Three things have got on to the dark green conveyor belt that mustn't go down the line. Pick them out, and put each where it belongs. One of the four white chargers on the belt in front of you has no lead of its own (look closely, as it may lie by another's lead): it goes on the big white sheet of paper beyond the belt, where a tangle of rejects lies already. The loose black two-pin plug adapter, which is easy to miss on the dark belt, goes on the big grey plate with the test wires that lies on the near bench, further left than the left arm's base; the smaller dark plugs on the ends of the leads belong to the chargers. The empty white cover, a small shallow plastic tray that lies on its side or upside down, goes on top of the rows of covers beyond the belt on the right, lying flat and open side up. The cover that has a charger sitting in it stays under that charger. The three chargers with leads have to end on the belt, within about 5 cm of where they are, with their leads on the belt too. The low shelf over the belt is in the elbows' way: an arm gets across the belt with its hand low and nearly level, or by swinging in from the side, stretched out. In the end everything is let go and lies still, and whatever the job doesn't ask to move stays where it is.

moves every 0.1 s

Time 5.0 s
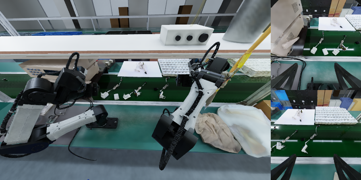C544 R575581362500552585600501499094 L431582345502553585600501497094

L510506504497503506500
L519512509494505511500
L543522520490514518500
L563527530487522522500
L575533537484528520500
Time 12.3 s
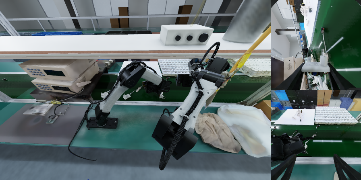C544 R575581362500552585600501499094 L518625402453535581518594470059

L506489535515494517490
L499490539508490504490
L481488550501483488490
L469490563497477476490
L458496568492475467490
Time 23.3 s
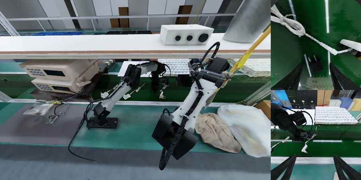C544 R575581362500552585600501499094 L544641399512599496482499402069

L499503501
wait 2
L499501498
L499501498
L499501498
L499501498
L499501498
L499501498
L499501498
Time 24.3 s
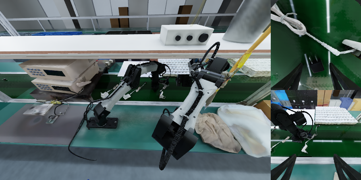C544 R575581362500552585600501499094 L544641400512599497482500402069

L499501498499500500460
L499501498499500500460
L499501498499500500466
L499501498499500500483
L498501498499500501485
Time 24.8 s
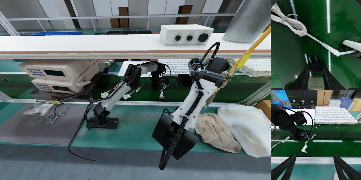C544 R575581362500552585600501499094 L544641400512599498483500402032

L499501498499500501485
L499501498499500501485
L496494498498500502490
L494487497498500503490
L482476503505491510490
L470466509512482517490
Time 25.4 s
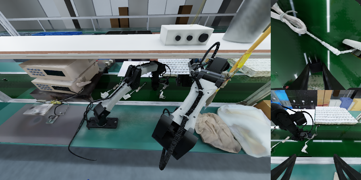C544 R575581362500552585600501499094 L542641400507600498486499401032

L463457514523474522490
L462447517531470524490
L462448515537468524490
L463442516542468522490
L459444516547470522490
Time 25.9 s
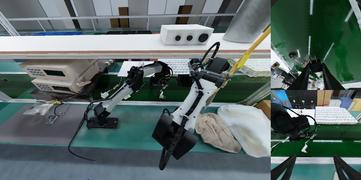C544 R575581362500552585600501499094 L532635402472592528513532406032

L453447515549471523490
L451445513552476521490
L455439514557481518490
L458445504552490514490
L465449497547497509490
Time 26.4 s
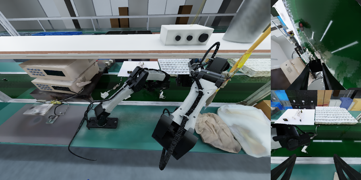C544 R575581362500552585600501499094 L514632400437555555512577437031

L467452485536500499490
L474455480530501488490
L465457472519497479490
L457460468511493473490
L447466466503487469490
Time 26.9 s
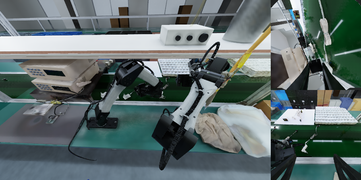C544 R575581362500552585600501499094 L493625384437547562517586453032

L442474465496483466490
L439481464491480464490
L434485464488477464490
L434486462488476463490
L436487460489476463490
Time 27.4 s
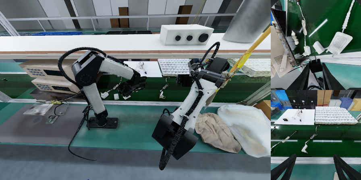C544 R575581362500552585600501499094 L463619368448577537564564457031

L438487460494473464490
L440487461498470466490
L444488462503466472490
L445488462505464477490
L450490464507463484490
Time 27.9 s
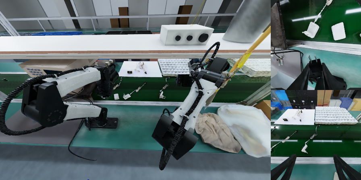C544 R575581362500552585600501499094 L436615354468592521595532504031

L452490466509461488490
L456492470509462493490
L457493474510462496490
L457497478508465498490
L456499482507466498490
